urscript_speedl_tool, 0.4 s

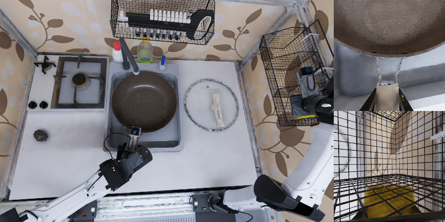R 536 498 229, 48 77 43, 84 -54 4, 52. L -47 760 108, 10 79 60, 99 0 -17, 28. Camera 862, 11 94 33, 99 -12 0

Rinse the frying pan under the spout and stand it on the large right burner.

speedl(in_tool([0.000, 0.000, 0.000, 0.00, -0.01, 0.01]), a=5) # right
rq_move(61) # right
speedl(in_tool([0.000, 0.000, 0.000, 0.00, 0.00, 0.00]), a=5) # left
rq_move(255) # left
